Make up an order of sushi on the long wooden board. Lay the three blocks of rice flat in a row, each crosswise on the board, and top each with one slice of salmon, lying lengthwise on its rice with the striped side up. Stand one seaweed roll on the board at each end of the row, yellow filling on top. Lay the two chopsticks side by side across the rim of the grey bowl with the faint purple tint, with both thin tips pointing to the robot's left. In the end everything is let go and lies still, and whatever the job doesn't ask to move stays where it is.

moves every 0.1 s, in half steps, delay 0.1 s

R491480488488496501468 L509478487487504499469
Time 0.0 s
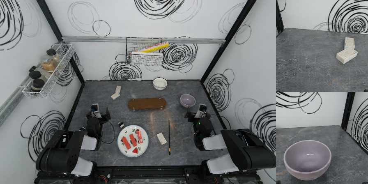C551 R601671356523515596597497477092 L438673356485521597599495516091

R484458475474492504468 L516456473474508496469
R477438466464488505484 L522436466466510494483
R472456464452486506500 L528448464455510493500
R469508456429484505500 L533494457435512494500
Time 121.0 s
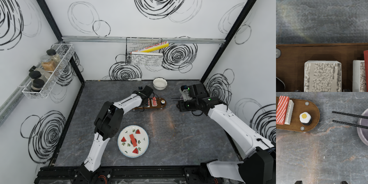C551 R569658353484585550598506521044 L507692380496588547600500509047

R445522462482498500500 L501410487
R445524462482498500500 L488390486505498497500
R450524463481498499500 L473380484507496496500
R452524463481500499500 L452396479505494497500
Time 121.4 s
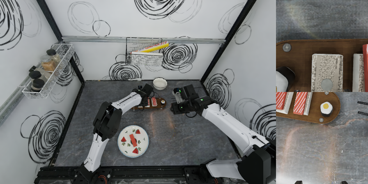C551 R558661349480588543596510525044 L506686378494589546600502509047

R452522463483500498500 L431418478503494497500
R450522463483500496500 L416446476500494500500
R452522463482500494500 L413460472496496501500
R452522465482500494500 L421462474498500500500
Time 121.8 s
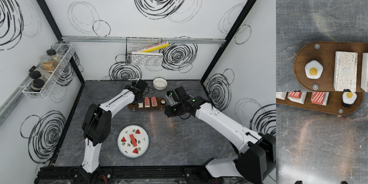C551 R548663344478591535595512527044 L495675376493588547599500515047

R454524464482500494500 L427460473500502498500
R455524462484500492500 L432460474
R453522462484500492500 L433460478503504495500
R453522462483500490500 L434460481505504495500
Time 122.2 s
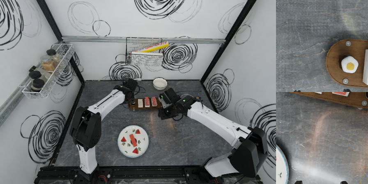C551 R539666339478594528595514530044 L480671373490588546598501519047

R456522464483500490500 L434462481505504495500
R457524461485500489500 L436462483505506497500
R459524461484500487500 L436462485507506496500
R457524459484500487500 L436464485507506496500
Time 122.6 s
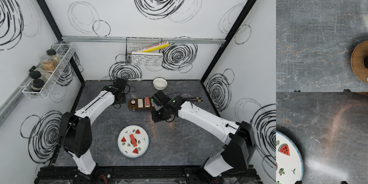C551 R529668335479596521594514532044 L466668370488588546597501523047

R458524463484500487500 L436466485507506496500
R459524461484500485500 L435466485507508496500
R461524460484500485500 L436466485507508496500
R461524458485498483500 L436466485508508498500
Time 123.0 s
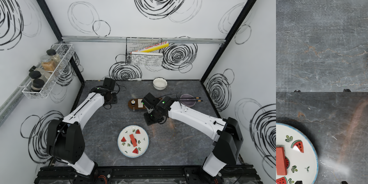C551 R519670331481597515593513533044 L453665367487588546597501526047

R463526458485498483500 L439466486508508498500
R462526456485498483500 L439468486508508498500
R465526457485498481500 L437468487508508498500
R465526457487498481500 L437470487510510500500
